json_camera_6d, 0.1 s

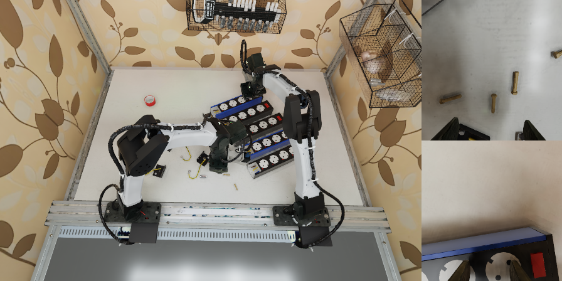R 173 -213 1072, -11 11 99, 96 -24 14, 40. L 37 95 915, 8 50 86, -9 86 -50, 66. Camera 884, 0 -50 -87
{"right": {"position": [0.173, -0.213, 1.072], "rotation": [-0.250, -0.965, 0.081, 0.962, -0.238, 0.136], "gripper": 0.040}, "left": {"position": [0.037, 0.095, 0.915], "rotation": [0.992, 0.038, -0.118, -0.092, 0.863, -0.496], "gripper": 0.066}}

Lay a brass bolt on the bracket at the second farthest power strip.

{"right": {"position": [0.174, -0.207, 1.076], "rotation": [-0.255, -0.960, 0.113, 0.961, -0.238, 0.144], "gripper": 0.040}, "left": {"position": [0.038, 0.098, 0.920], "rotation": [0.991, 0.050, -0.125, -0.106, 0.862, -0.496], "gripper": 0.026}}
